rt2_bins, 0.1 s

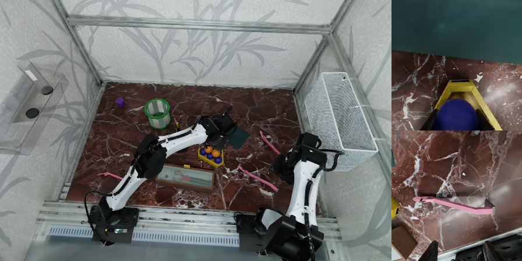R 175 -348 150, 16 11 -98, -55 -81 -18, 45. L 348 -116 51, 30 -17 -94, -50 -87 0, 38. Camera -139 -43 972, 51 3 -86, 6 -100 0

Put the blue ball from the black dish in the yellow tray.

0 128 128 128 128 128 128 130 128 128 128 128 128 128 165
